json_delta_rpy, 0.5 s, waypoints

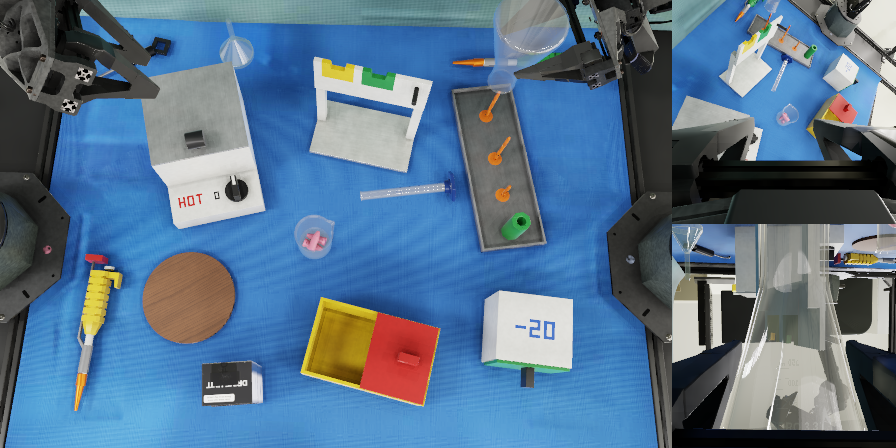R 233 -214 167, -19 84 -50, -98 -22 1, 56. L 106 187 319, 2 -75 -67, -82 -39 41, 51. Camera -180 4 819, 27 0 -96, 3 -100 1

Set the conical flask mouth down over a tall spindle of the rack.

{"right": {"position": {"x": -1.6, "y": -1.3, "z": -30.5}, "rotation": {"roll": 1.2, "pitch": -0.1, "yaw": 0.0}, "grip": 0.22}, "left": {"position": {"x": 0.1, "y": 0.1, "z": 0.2}, "rotation": {"roll": 0.1, "pitch": 0.1, "yaw": 0.0}, "grip": 0.77}}
